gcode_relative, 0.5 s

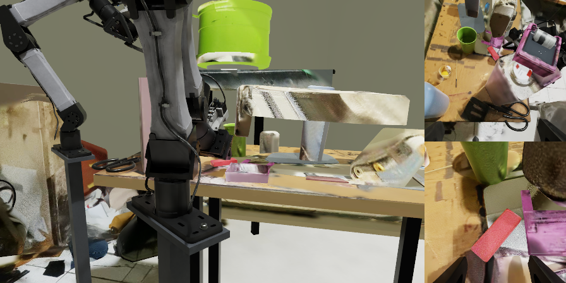R 255 -136 41, 73 33 -59, 39 -92 -3, 63. L 170 149 345, 34 -65 -68, -77 -61 19, 92. Camera -265 -733 238, 63 75 -20, 77 -64 1

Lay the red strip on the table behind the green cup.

T1 G91 G1 X7.7 Y8.4 Z-14.1 A-0.6 B0.7 C-2.1 S62.2
